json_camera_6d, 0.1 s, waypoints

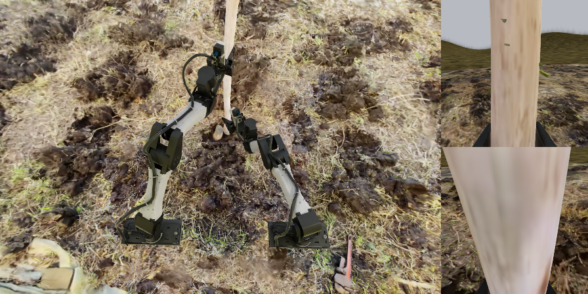R 30 -162 1308, -68 -60 43, 74 -58 35, 34. L 29 -375 928, 38 -91 17, 92 36 -16, 37. Camera 1170, -1 -49 -87
{"right": {"position": [0.030, -0.162, 1.308], "rotation": [-0.044, -0.550, -0.834, 0.736, -0.582, 0.345], "gripper": 0.034}, "left": {"position": [0.029, -0.375, 0.928], "rotation": [-0.090, -0.215, -0.973, 0.920, 0.357, -0.164], "gripper": 0.037}}

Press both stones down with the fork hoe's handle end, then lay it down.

{"right": {"position": [0.033, -0.142, 1.329], "rotation": [-0.074, -0.568, -0.820, 0.747, -0.576, 0.332], "gripper": 0.000}, "left": {"position": [0.032, -0.368, 0.957], "rotation": [-0.050, -0.281, -0.958, 0.917, 0.367, -0.155], "gripper": 0.000}}
